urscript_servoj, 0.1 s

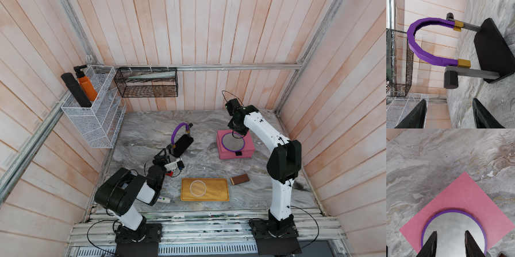R joints 20 117 111 -65 22 56, 459 -207 170, 39 -25 -89, -62 -78 -5, 34. L joints -24 95 10 76 -15 74, 347 197 116, 98 -15 -14, -18 -22 -96, 57. Camera -115 59 895, 63 -1 -78, -3 -100 -1
servoj([0.3424, 2.0495, 1.9294, -1.1348, 0.3843, 0.9713]) # right
rq_move(161) # right
servoj([-0.4182, 1.6530, 0.1820, 1.3296, -0.2596, 1.2838]) # left
rq_move(97) # left

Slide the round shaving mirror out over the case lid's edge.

servoj([0.3403, 2.0838, 1.9240, -1.1536, 0.3681, 0.9644]) # right
rq_move(163) # right
servoj([-0.4293, 1.6799, 0.1840, 1.3585, -0.2631, 1.2765]) # left
rq_move(100) # left
